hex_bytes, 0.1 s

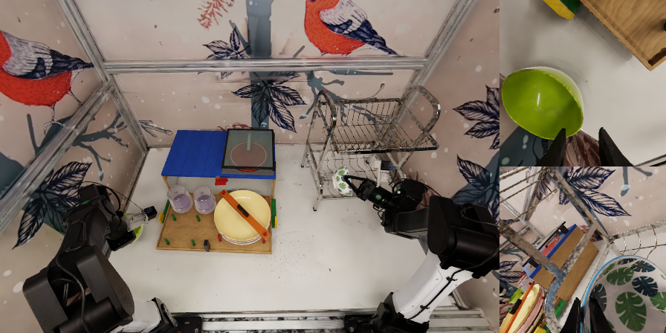R 349 646 481, -69 6 72, 57 65 50, 7. L -405 701 291, -13 98 16, 58 21 -78, 31. Camera 797, -1 77 64, 100 1 0

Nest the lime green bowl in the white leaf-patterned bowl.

8437D380B7F583A7DBFFF7FE7FA8008057FA801AA0
